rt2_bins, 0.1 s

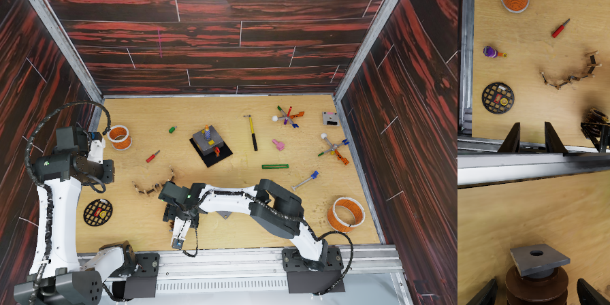R 135 153 28, -9 39 -91, 15 91 38, 76. L 232 343 229, 37 4 -93, 8 -100 -1, 27. Camera -108 -8 936, 50 -3 -86, -3 -100 1

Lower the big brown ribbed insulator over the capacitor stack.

0 128 128 128 128 128 128 57 128 128 128 128 128 128 181
